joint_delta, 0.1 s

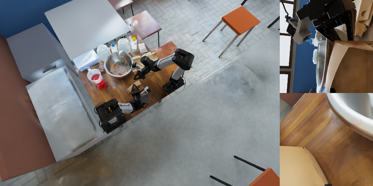R joints 34 86 28 14 -43 7, 206 -34 77, 6 86 -51, 73 -39 -57, 0. L joints -96 90 23 37 -73 54, 133 15 131, 93 -35 -14, -18 -7 -98, 17. Camera -205 188 1128, 25 -17 -95, -55 -84 0

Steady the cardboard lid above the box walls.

L486495509467489473500
